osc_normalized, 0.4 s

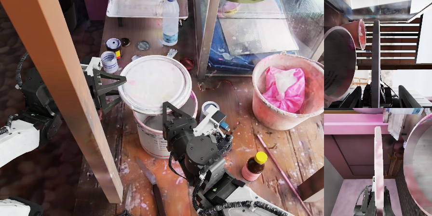R 307 20 279, 82 57 -2, -1 -1 -100, 7. L 334 139 286, 47 -88 0, 1 1 100, 53. Camera -65 -57 865, 53 13 -84, 23 -97 0

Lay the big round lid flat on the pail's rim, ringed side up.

[-0.001, 0.001, 0.000, -0.001, 0.003, 0.002, 1.00, 0.000, 0.001, -0.012, 0.004, 0.014, 0.000, 1.00]
